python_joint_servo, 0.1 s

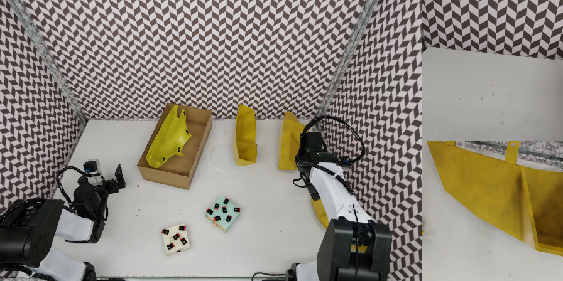R joints -7 82 62 -47 23 65, 311 -408 151, 30 -44 -85, -94 -28 -19, 95. L joints -1 91 12 72 -8 -3, 367 324 130, 98 13 -13, 13 -99 4, 95. Camera -117 -60 870, 64 1 -77, 0 -100 0
right.servo_j([-0.124, 1.422, 1.077, -0.821, 0.409, 1.131])
right.gripper.move(0.095)
left.servo_j([-0.014, 1.583, 0.203, 1.263, -0.137, -0.048])
left.gripper.move(0.095)

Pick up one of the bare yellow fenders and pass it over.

right.servo_j([-0.216, 1.476, 1.164, -1.027, 0.335, 1.160])
